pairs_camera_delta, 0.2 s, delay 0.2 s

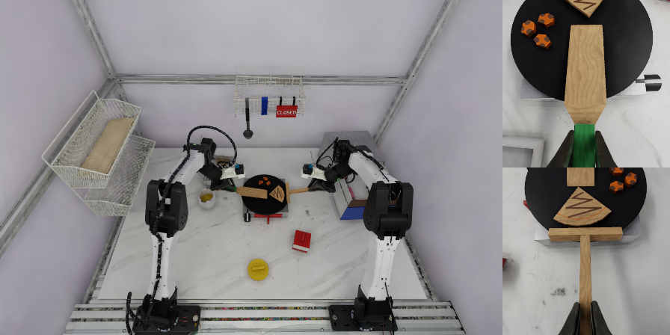R 240 84 964, -59 50 63, 4 -76 64, 11. L -77 83 972, 59 55 59, -4 76 -65, 17. Camera 890, 1 -65 -76

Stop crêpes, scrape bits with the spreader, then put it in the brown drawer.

R: position x=-1 y=+5 z=+1 rotation rx=-0.7 ry=+0.9 rz=-0.5 grip=-11 | L: position x=-1 y=-2 z=+0 rotation rx=+1.2 ry=-0.7 rz=+0.1 grip=-17
